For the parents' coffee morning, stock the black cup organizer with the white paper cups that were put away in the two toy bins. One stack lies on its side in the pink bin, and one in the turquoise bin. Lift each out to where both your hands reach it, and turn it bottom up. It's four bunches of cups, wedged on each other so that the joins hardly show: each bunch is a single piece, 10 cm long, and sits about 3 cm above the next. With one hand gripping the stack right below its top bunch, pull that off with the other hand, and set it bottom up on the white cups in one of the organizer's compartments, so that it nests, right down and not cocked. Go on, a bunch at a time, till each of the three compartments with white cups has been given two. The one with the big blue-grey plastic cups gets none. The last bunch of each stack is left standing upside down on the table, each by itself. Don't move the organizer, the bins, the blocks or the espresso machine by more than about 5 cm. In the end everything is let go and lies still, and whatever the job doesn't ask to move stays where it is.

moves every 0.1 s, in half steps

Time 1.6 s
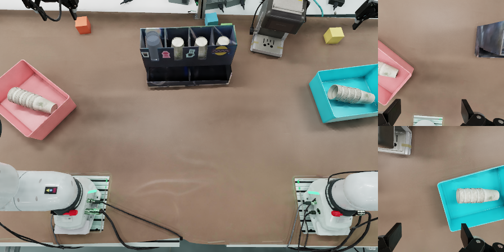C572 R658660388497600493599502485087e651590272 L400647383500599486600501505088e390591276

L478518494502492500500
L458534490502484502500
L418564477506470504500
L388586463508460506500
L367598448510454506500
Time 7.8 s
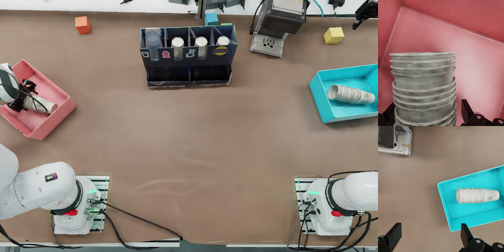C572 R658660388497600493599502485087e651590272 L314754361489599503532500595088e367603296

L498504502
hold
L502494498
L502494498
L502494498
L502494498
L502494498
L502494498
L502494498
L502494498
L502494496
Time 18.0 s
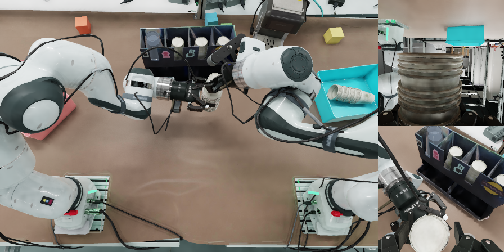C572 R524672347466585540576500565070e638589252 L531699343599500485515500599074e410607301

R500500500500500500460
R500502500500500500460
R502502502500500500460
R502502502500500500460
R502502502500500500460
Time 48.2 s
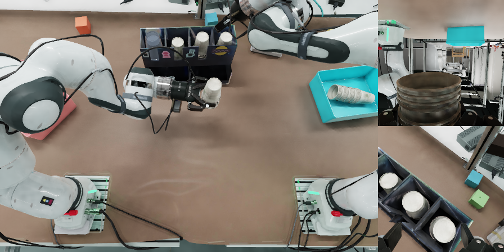C572 R536675408471588537575497566087e630601292 L531699343599501484516500599074e410607301

R476424322500500506500
R478438312
R482454306500502506500
R482466306502502506500
R484482306502502506500
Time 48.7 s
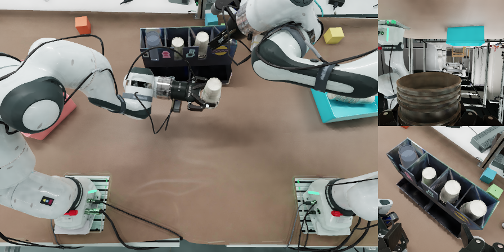C572 R527662377468587538575498566087e634592271 L531699343599501484516500599074e410607301

R484494308504502508500
R488520330502502508500
R494540352502502508500
R503568398502504506500
R511588436502504506500
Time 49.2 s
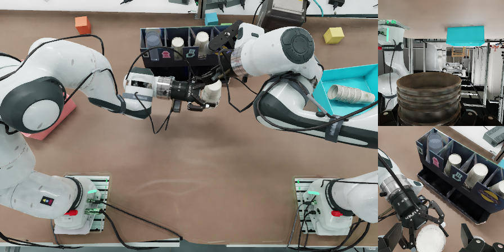C572 R521666349466586539575500566087e638589255 L531699343599501484516500599074e410607301

R514596470
R518594490
R514566498
R508538500
R504516502
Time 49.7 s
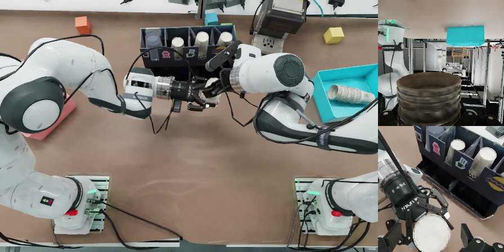C572 R523679347466585539576500565087e637589256 L531699343599501484516500599074e410607301

R502506500
R502504500
R502504500
R504504500
R506506500
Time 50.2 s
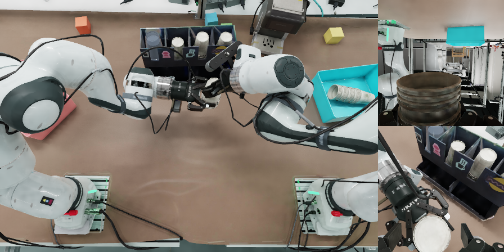C572 R523679347465585540576500565087e637589256 L531699343599501484516500599074e410607301

R506504498
R504500498
hold
R502496500
R502496500
R502496500
R502496500
R502496500
R502496500
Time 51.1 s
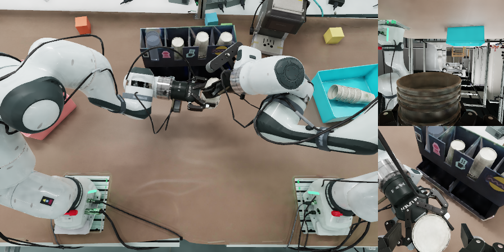C572 R523680347465585540576500565087e637589256 L531699343599501484516500599074e410607301

hold
hold
hold
hold
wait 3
R502502498498500498460
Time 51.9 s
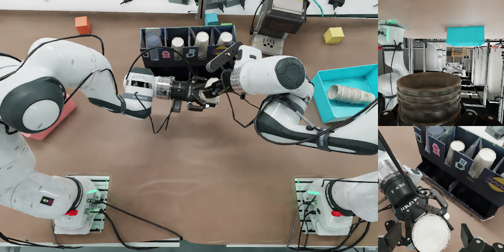C572 R523679347465584540576500565086e637589255 L531699343599501484516500599074e410607301

R502502498498500498460
R502500500498500498460
R500498500500500500460
R498498500500500500460
R500498502500500500460
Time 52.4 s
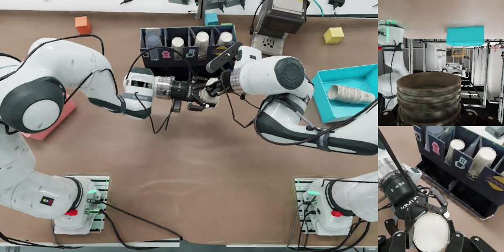C572 R524680347466585540576500565051e637589255 L531699344599501484516500599074e410607301

R500498502500500500460
R500498502500500500460
hold
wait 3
L500498500500500498514
L500498500500500498514
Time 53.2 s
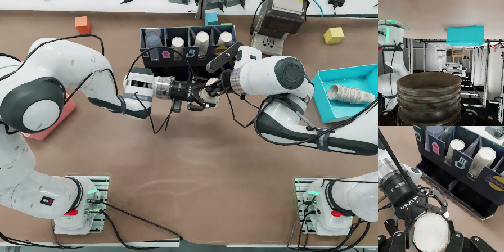C572 R524680347466585540576500565050e637589255 L531699344599501484516500599075e410607301

L500498500500500498514
L498500500500500500511
hold
R496500498
R496500498
R496500498
R496500498
hold
R498502498
R498484498
R498468498
R498452498
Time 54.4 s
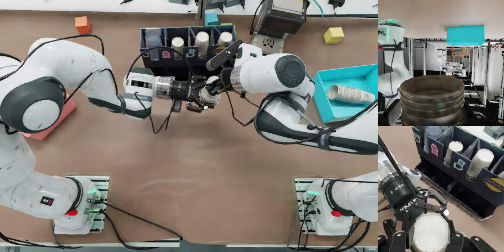C572 R524677347466585541576499565050e637589255 L531699343599500484516500599088e410607301

R498442494
R500456494
R502474492
R502490494
R502500494
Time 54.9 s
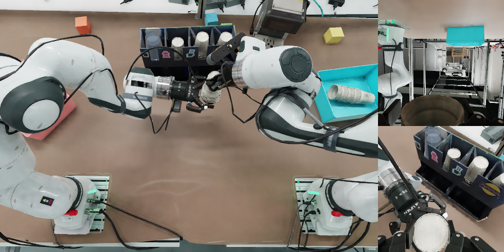C572 R523671347466584542577499564050e639589252 L531699344599501484516500599088e410607301

R502504496
R500504496
R500502496
R500504496
R500504496
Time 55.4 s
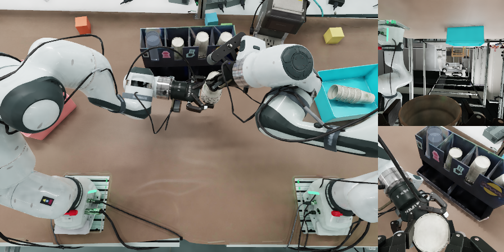C572 R523671347466585540576500565050e639589252 L531699344599501484516500599088e410607301

R502504498
R502504498
hold
hold
hold
